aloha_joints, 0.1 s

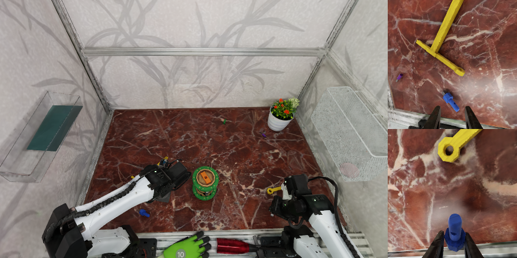R joints 3 40 26 -63 -9 28, 121 -270 49, 22 17 -96, -36 -90 -24, 23. L joints -48 71 54 -73 -26 -38, 180 213 127, 33 29 -90, -11 -93 -34, 29. Camera -124 66 885, 63 -1 -78, -1 -100 1
[-0.842, 1.243, 0.936, -1.268, -0.453, -0.671, 0.31, 0.056, 0.694, 0.452, -1.101, -0.153, 0.490, 0.25]

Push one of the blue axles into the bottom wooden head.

[-0.900, 1.307, 0.929, -1.356, -0.526, -0.838, 0.31, 0.155, 0.654, 0.477, -1.116, -0.110, 0.567, 0.00]
